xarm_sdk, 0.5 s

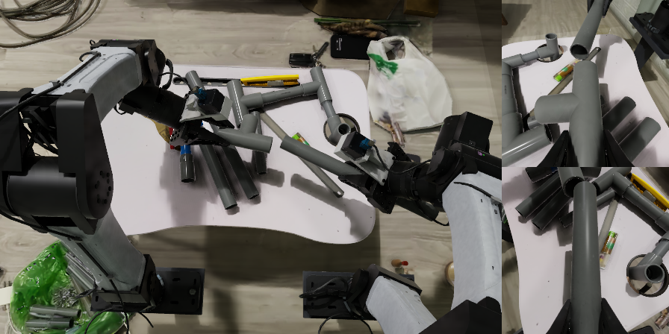R 217 -167 107, 28 61 -74, 90 -44 -2, 27. L 288 59 100, -19 -83 -53, -98 20 4, 33. Camera 53 -5 734, 26 2 -96, 3 -100 -2
right.set_servo_cartesian([217.0, -166.7, 106.9, -178.7, -42.0, 63.3])
right.set_gripper_position(240)
left.set_servo_cartesian([287.8, 59.3, 99.7, 175.9, -57.9, -98.2])
left.set_gripper_position(294)

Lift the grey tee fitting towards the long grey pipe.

right.set_servo_cartesian([220.9, -166.6, 110.0, -181.1, -41.8, 65.1])
right.set_gripper_position(0)
left.set_servo_cartesian([290.1, 59.4, 108.8, 177.6, -58.8, -99.5])
left.set_gripper_position(0)
